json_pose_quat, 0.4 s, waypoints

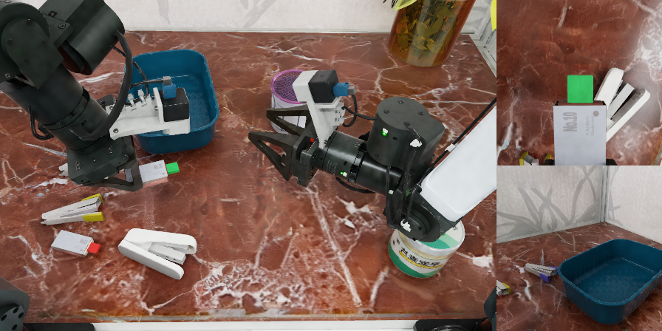R 262 -16 156, 51 86 -3, 86 -51 -2, 50. L 180 160 150, 11 -33 -94, -96 -29 -1, 30. Camera -164 24 571, 65 -2 -76, -1 -100 2
{"right": {"position": [0.262, -0.016, 0.156], "rotation": [0.349, -0.627, -0.349, -0.602], "gripper": 0.050}, "left": {"position": [0.180, 0.160, 0.150], "rotation": [0.100, 0.792, -0.585, 0.143], "gripper": 0.030}}

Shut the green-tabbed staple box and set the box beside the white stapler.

{"right": {"position": [0.262, -0.016, 0.160], "rotation": [0.350, -0.621, -0.348, -0.609]}, "left": {"position": [0.110, 0.194, 0.074], "rotation": [0.158, 0.582, -0.791, 0.100], "gripper": 0.028}}
